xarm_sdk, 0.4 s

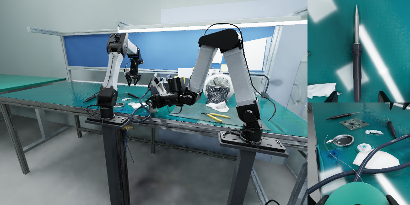R 159 133 74, 39 88 -26, 91 -41 0, 66. L 445 390 97, 14 25 -96, 86 -51 -1, 49. Camera -566 -118 314, 90 30 -31, 31 -95 0
right.set_servo_cartesian([159.0, 132.6, 74.5, -179.3, -74.8, 65.3])
right.set_gripper_position(595)
left.set_servo_cartesian([445.4, 390.2, 97.2, -179.5, -16.3, 59.5])
left.set_gripper_position(441)

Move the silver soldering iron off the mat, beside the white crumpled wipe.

right.set_servo_cartesian([159.0, 132.6, 75.0, -179.0, -74.9, 65.1])
right.set_gripper_position(227)
left.set_servo_cartesian([443.1, 390.0, 93.8, -178.8, -16.0, 59.3])
left.set_gripper_position(451)
